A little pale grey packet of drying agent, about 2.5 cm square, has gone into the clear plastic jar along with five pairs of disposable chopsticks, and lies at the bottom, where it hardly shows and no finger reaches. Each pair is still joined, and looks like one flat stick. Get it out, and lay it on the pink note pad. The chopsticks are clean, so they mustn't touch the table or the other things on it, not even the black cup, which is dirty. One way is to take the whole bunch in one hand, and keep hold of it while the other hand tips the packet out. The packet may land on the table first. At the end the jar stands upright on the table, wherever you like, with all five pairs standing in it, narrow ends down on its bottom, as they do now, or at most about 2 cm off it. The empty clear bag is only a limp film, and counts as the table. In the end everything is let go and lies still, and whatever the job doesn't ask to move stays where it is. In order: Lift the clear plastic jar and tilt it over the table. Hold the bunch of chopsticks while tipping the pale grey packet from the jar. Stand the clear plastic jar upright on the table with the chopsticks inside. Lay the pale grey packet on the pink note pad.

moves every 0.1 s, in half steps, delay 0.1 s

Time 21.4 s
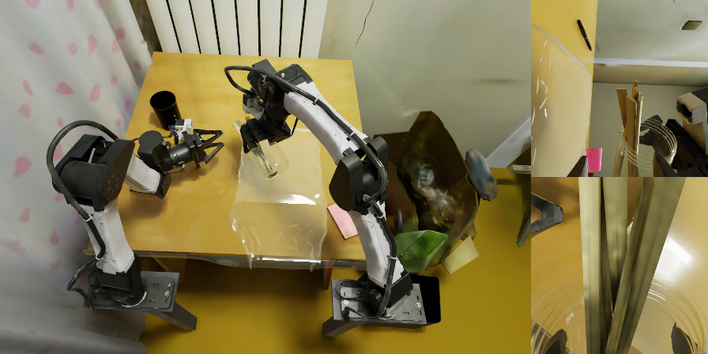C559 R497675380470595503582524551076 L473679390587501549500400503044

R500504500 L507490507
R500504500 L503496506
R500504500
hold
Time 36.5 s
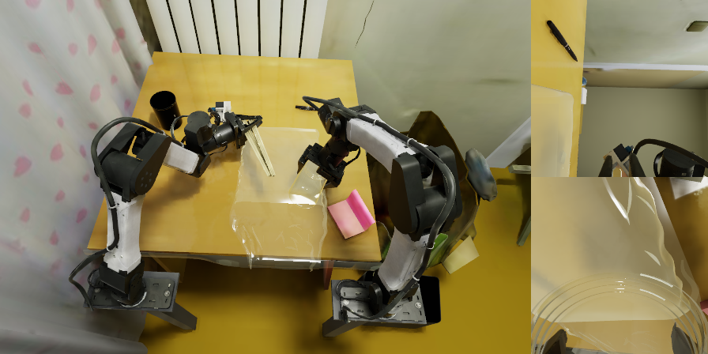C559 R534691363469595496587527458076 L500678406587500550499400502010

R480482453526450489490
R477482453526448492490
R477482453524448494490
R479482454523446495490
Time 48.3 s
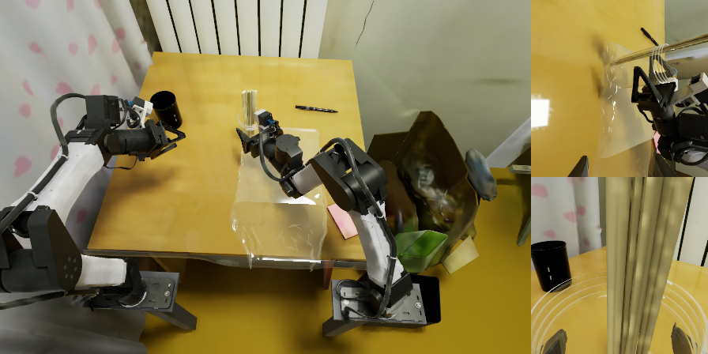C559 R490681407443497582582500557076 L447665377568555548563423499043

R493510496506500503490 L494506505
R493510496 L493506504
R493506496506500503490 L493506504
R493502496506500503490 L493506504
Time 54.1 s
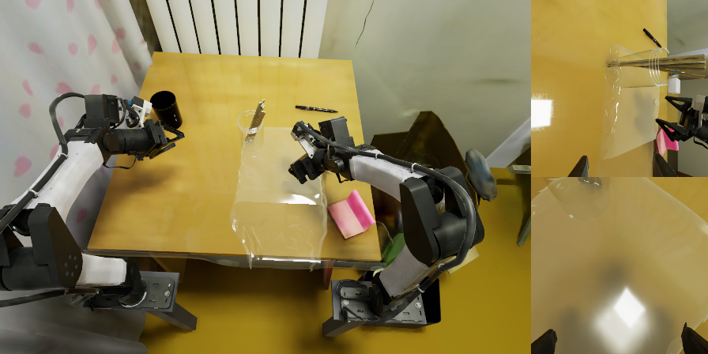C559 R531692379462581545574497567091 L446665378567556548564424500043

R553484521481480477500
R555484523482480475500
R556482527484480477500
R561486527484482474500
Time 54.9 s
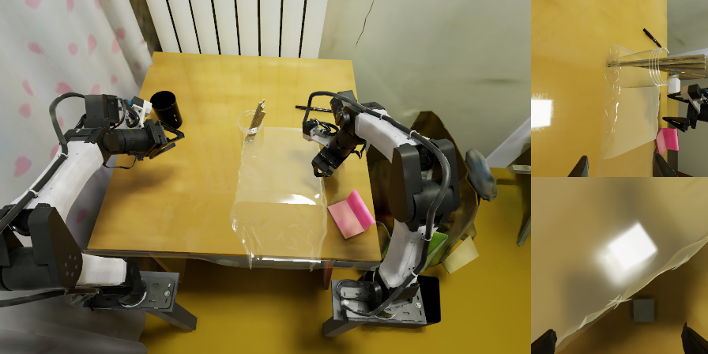C559 R547697380482598512562501579091 L446665378567556548564424500043

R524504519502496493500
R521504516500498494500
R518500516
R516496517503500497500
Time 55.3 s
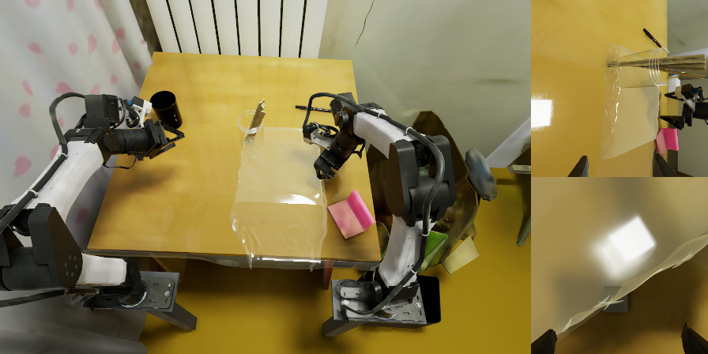C559 R549701380485598509560502580091 L446665378567556548564424500043

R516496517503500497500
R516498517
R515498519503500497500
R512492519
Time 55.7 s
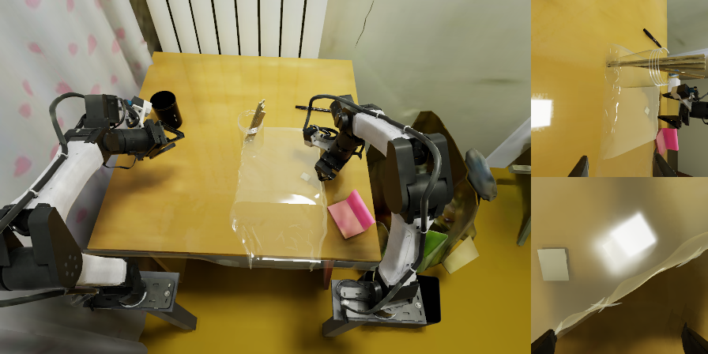C559 R551703379487599507559502581091 L446665378567556548564424500043

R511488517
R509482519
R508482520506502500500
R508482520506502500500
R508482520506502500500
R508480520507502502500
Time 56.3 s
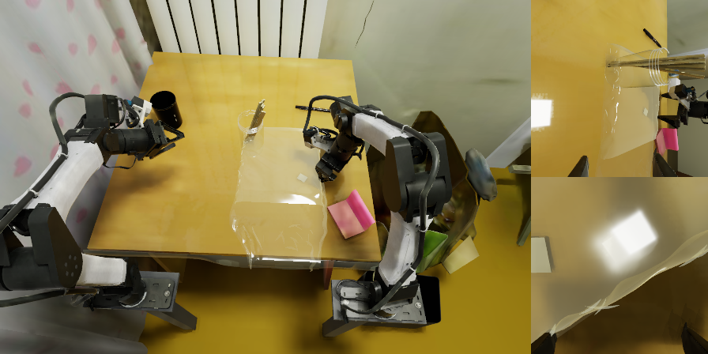C559 R551704379488599507559502581091 L446665378567556548564424500043

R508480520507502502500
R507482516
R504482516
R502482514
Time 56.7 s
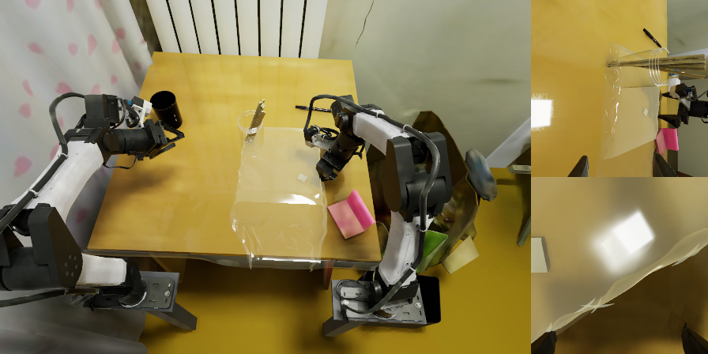C559 R551703380488599508559501581091 L446665378567556548564424500043

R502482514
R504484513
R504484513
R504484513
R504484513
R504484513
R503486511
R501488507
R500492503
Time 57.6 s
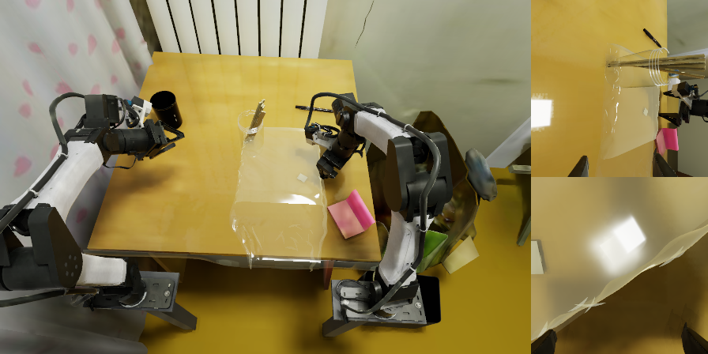C559 R552702382487599509560500580091 L446665378567556548564424500043

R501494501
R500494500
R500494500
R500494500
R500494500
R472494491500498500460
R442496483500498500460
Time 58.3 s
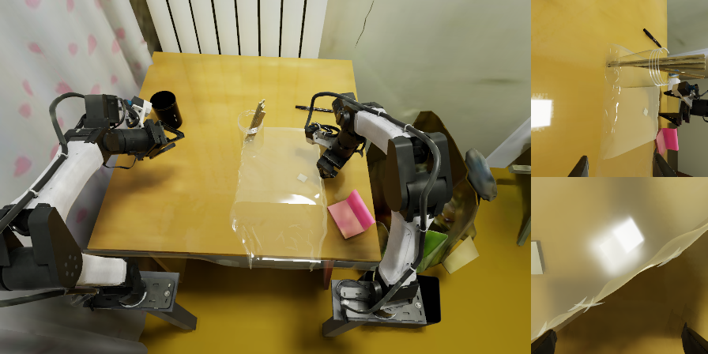C559 R552702382487599509559500580071 L446665378567556548564424500043

R426496477500496500480
R436496478
R451496480
R458496482
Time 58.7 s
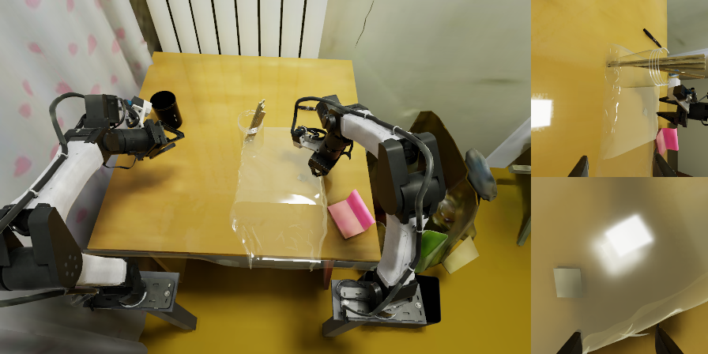C559 R542702379487599508556501583051 L446665378567556548564424500043

R459496483
R459498483
R466498485501502501500
R474498487
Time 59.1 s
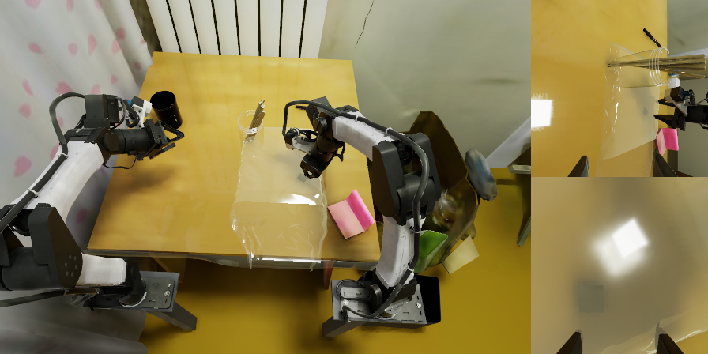C559 R536702377487599508556500583051 L446665378567556548564424500043

R476498487
R478498485
R475498485
R476498487
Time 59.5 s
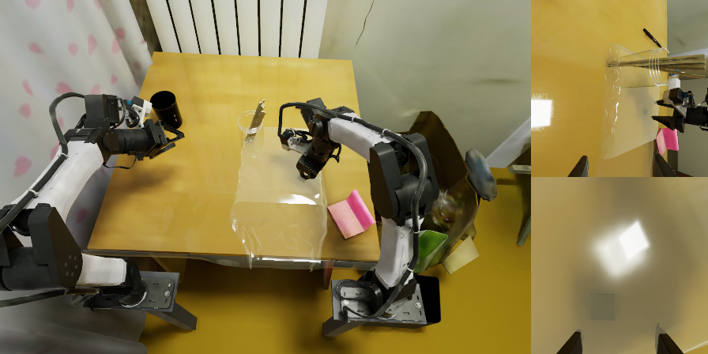C559 R533702376487599508556501583051 L446665378567556548564424500043

R482498487
R489498491
R492498491
R493498493
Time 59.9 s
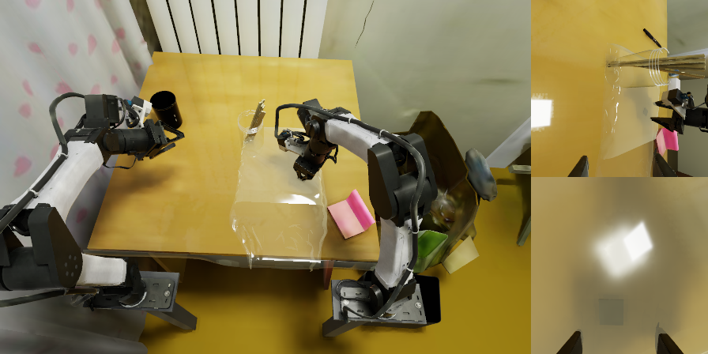C559 R532702376487599508556501583051 L446665378567556548564424500043

R492498491
R492498491
R493498493
R492498491
R492498491
R492498491
R492498491
R492498491
R496498490
R497498491
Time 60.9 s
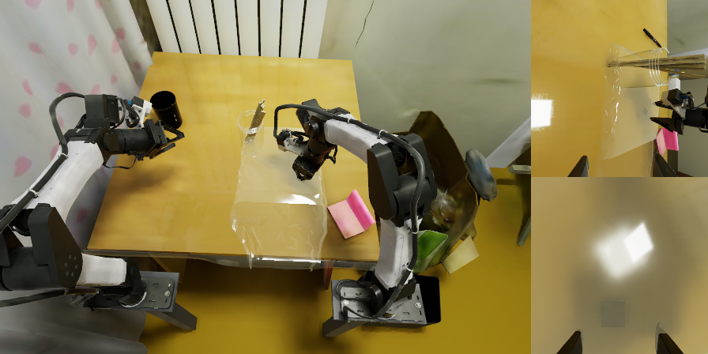C559 R531702376486599508557501582051 L446665378567556548564424500043

R497498491
R497498491
R497500491
R499500493
R500498492
R500500492
R500500492
R500500492
R500500492
R500500492
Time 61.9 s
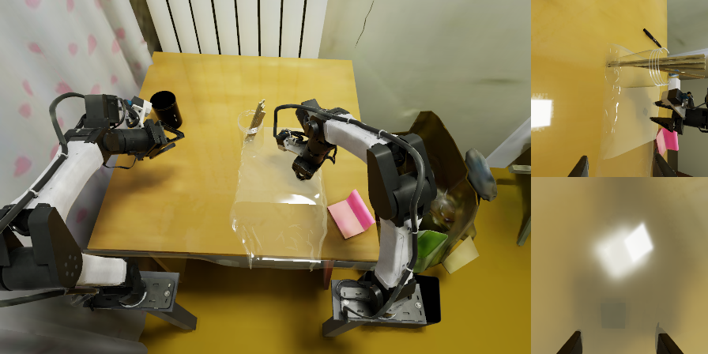C559 R531702376486599509557501582051 L446665378567556548564424500043

R500498492
R500498494
hold
hold
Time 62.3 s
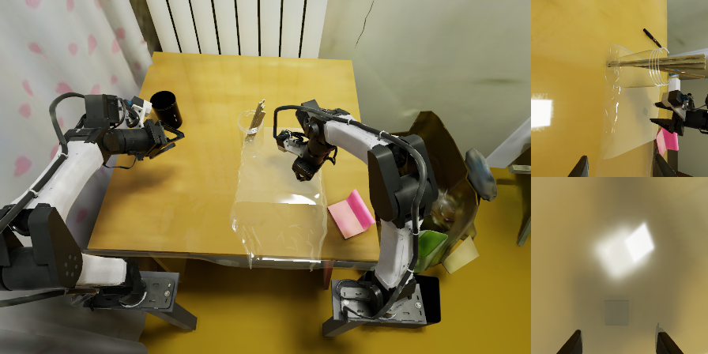C559 R531702375486599509557501582051 L446665378567556548564424500043

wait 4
R500506497
R500512494
R502516493500502500500
R502516493
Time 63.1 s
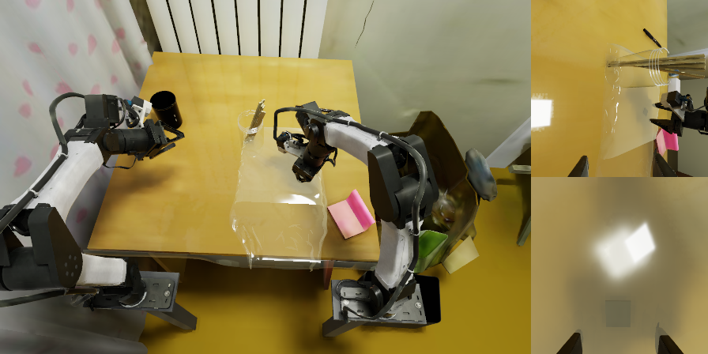C559 R531704374486599509557500582051 L446665378567556548564424500043

R500514494
R500514497
R500514500
R500518500
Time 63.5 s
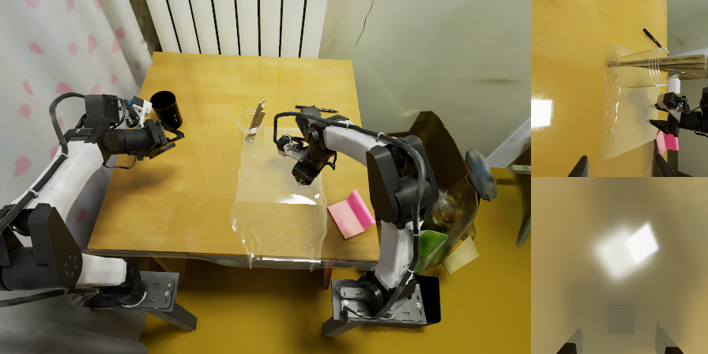C559 R531706374486599510558500582051 L446665378567556548564424500043

R501520499
R503522497
R503526497
R501528499
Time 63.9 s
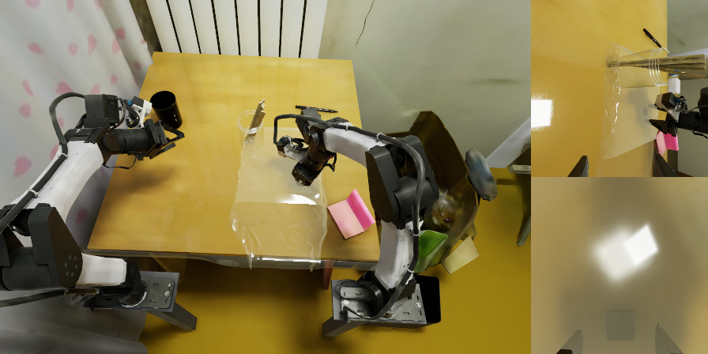C559 R531707374486598511558499582051 L446665378567556548564424500043

R502530496
R503534494494502497500
R504538493493502496500
R504540493492502497500
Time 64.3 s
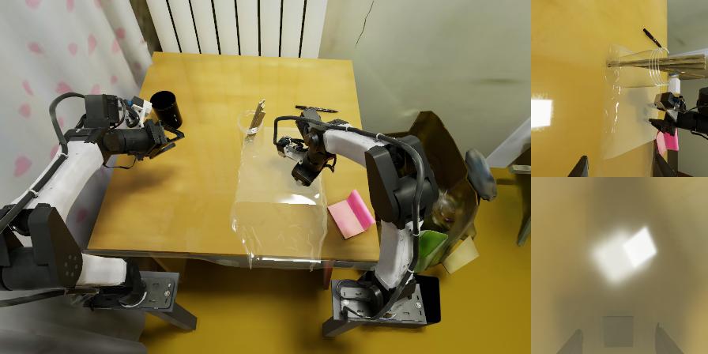C559 R531708375485598513558498581051 L446665378567556548564424500043

R503544492492500497500
R500500500500500500500
hold
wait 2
R500502500500500500467
